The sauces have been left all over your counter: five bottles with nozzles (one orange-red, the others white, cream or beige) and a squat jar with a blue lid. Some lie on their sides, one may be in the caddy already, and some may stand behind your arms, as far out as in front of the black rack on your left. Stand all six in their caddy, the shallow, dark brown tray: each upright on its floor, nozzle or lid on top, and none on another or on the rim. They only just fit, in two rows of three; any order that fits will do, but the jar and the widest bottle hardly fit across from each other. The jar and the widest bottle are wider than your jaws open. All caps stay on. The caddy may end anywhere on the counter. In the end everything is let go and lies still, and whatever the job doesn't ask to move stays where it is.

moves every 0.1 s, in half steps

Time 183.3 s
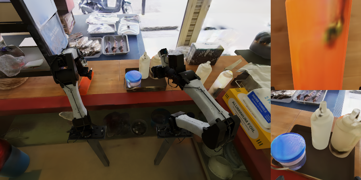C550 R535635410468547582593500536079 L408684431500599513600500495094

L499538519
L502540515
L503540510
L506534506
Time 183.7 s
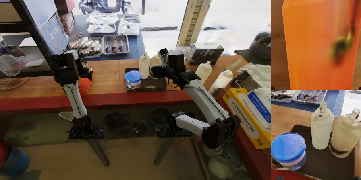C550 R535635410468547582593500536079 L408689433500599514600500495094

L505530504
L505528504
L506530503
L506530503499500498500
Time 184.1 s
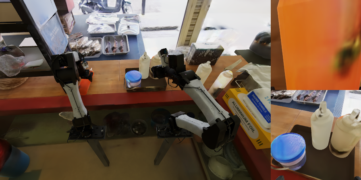C550 R535635410468547582593500536079 L408691433500599514600501495094

L505526502
L505518502
L505512502
L505510502
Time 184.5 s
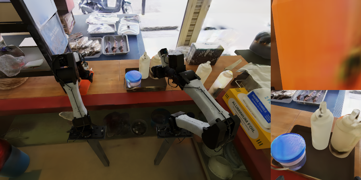C550 R535635410468547582593500536079 L408693433500599513600500496094

L505510502
L507510501
L507510501
L504508500
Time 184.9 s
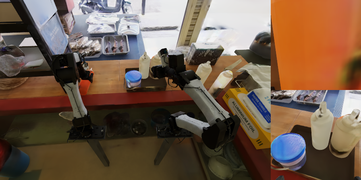C550 R535635410468547582593500536079 L408694433500599514600500496094

hold
hold
hold
hold
L501500497500500500494
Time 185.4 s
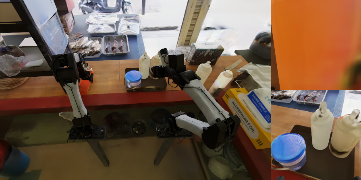C550 R535635410468547582593500536079 L408694433500599514600500496094

L502500499500500500494
L500498500500500500488
L498496501500500500488
L498496501500500500488
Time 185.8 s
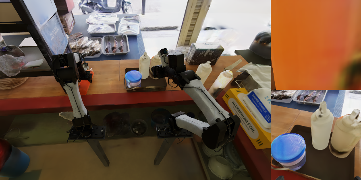C550 R535635410468547582593500536079 L408695433501599514600500496077

L501496502500500500488
L501496502500502500488
L498496501501500502494
L498498501501500502494
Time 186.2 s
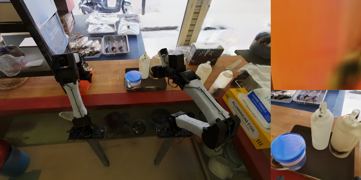C550 R535635410468547582593500536079 L408695433501599514600500496074

L503482494497504499494
L506468485495506498504
L509448488497514499500
L513430490501522502500
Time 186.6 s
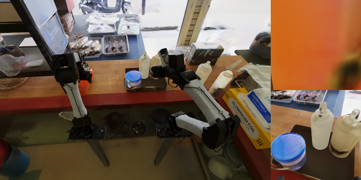C550 R535635410468547582593500536079 L409694430502600509600498494074

L520430495508534502500
L526432497514544504500
L533436493515550503500
L540444486516554500500
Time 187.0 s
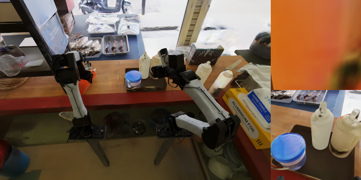C550 R535635410468547582593500536079 L411690429502600508598499479074

L545454477513554499500
L546462472511556499500
L547464473511556499500
L547462478512556498500
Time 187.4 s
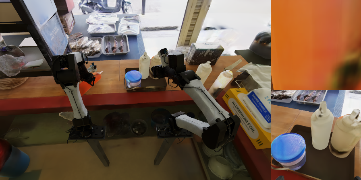C550 R535635410468547582593500536079 L417690424504600507589499455074

L546464481514554497500
L546468481513552495500
L539484487513542495500
L530494497516534496500
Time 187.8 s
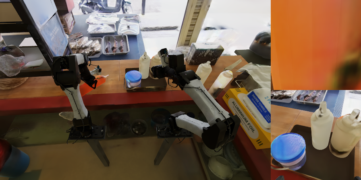C550 R535635410468547582593500536079 L423691419507600504575497434074

L524500502516524496500
L517496509516518496500
L513488515518512495500
L512490514516510496500
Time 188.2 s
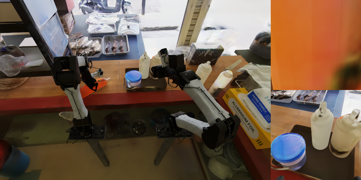C550 R535635410468547582593500536079 L424694418508600505570498429074

L512492509514506497500
L511494507510506497500
L511496503508506498500
L512498500507506496500
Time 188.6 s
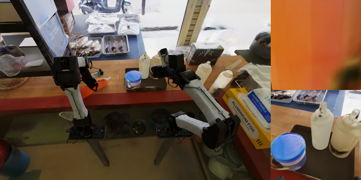C550 R535635410468547582593500536079 L424695419508599506570499428074

L512498500507506496500
L512498500507506496500
L512498500505504497500
L512498500505506497500
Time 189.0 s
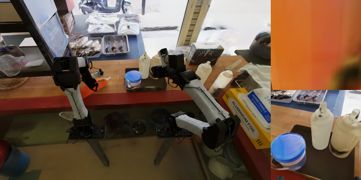C550 R535635410468547582593500536079 L424695418508599507570499428074

L510498501505504497500
L509498500502504496500
L508498502
L508498502
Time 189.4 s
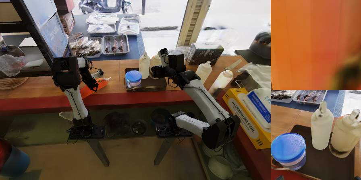C550 R535635410468547582593500536079 L425695418508599509569501428074

L507498501
L507498501
L505498502
L503498501
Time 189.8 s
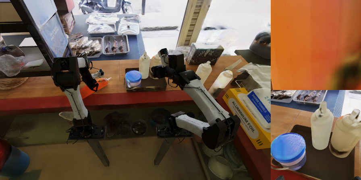C550 R535635410468547582593500536079 L425695418509599509568500426074

L503498501
hold
hold
hold
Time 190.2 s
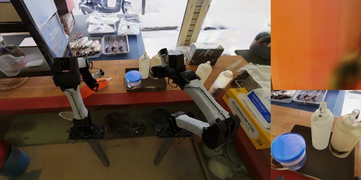C550 R535635410468547582593500536079 L426695418510599509567500426074

L497498502501498502520
L497498502501498502520
L494500501499498503513
L491500500
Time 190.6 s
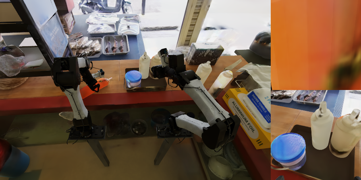C550 R535635410468547582593500536079 L427695419512599509567499426093

L491500500
L491500500
L490486490496498505500
L491472480493500504500
L490448478492500502500
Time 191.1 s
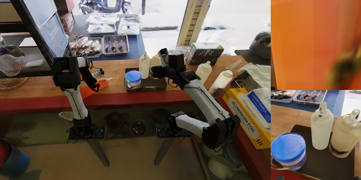C550 R535635410468547582593500536079 L426694419511599509567499426093

L491430475492500502500
L492420482497498506500
L492424486496496509500
L502440495494494515500
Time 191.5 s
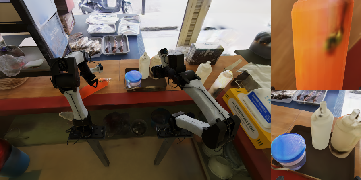C550 R535635410468547582593500536079 L426681420509599510568501427093

L512454505494494517500
L531472515494494522494
L540486521491494526494
L545498527490492526488
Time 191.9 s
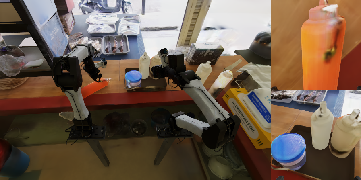C550 R535635410468547582593500536079 L432674425500599512568509427086

L547506531488492527488
L547508531490492526488
L545506530491494526488
L525506516491494521492
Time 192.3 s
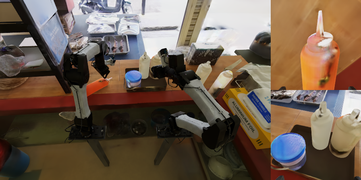C550 R535635410468547582593500536079 L444674432491599511567514427068

L519508512493492520500
L516510507492492518500
L518510511492494518500
L516512507493496516500
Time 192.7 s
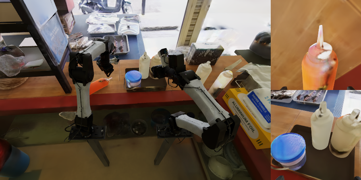C550 R535635410468547582593500536079 L449673436485598510567518428067

L511512503493498516500
L505510502493498513500
L504510502493498513500
L504512502494498510500
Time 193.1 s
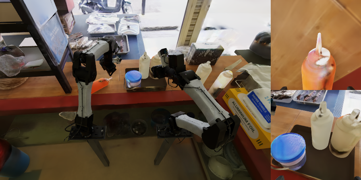C550 R535635410468547582593500536079 L452673438482598510567520428067

L504514500494498510500
L504514500494498510500
L503512501494500510500
L498512501494500510500
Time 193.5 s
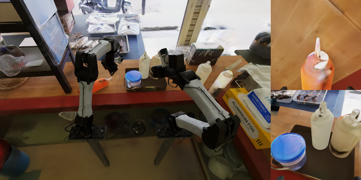C550 R535635410468547582593500536079 L454673439481598510567520429067

L494514497493500508500
L490514494493500508500
L490514494493500508500
L490514494493500508500
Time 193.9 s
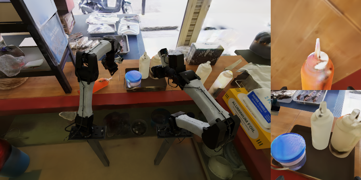C550 R535635410468547582593500536079 L454673439481598510567520428067

L490514494495500507500
L493512495495500507500
L495508496
L498506497
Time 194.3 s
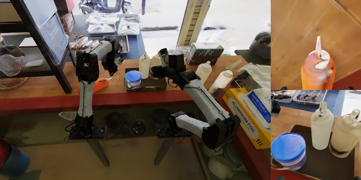C550 R535635410468547582593500536079 L453675438478597508566521428067

hold
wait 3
L499510507503500498500
L498522513507500496500
L493544511505500497500
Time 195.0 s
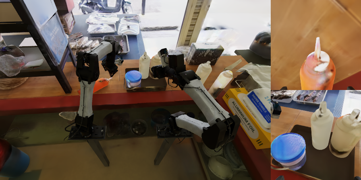C550 R535635410468547582593500536079 L453677438477597507566521428067

L489558509
L490560510505502497500
L488556516507502496500
L491536521510502497500
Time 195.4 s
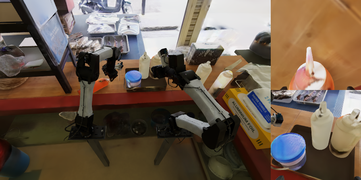C550 R535635410468547582593500536079 L452687437476597506566520427067

L489532522510500497500
L490532519507502496500
L487536514
L488534511
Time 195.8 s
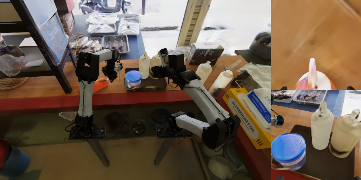C550 R535635410468547582593500536079 L451691438477597508566522428067

L488530507
L488526502502500499500
L487524501
L486520499
